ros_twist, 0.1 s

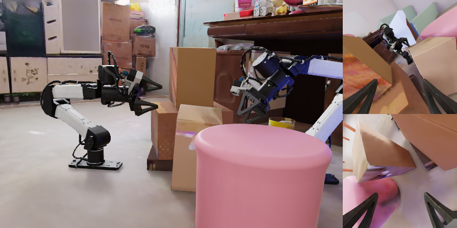R -65 -145 238, -18 65 -74, 80 -34 -49, 94. L -45 155 293, -4 -100 -2, -77 4 -63, 90. Camera -1049 4 439, 98 10 -20, 10 -99 2

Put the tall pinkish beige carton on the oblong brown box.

right_twist: {linear: {x: -0.078, y: 0.032, z: -0.129}, angular: {x: 0.44, y: 0.09, z: 0.15}}
right_gripper: {position: 0.093}
left_twist: {linear: {x: -0.096, y: -0.009, z: -0.084}, angular: {x: 0.15, y: -0.15, z: 0.01}}
left_gripper: {position: 0.090}
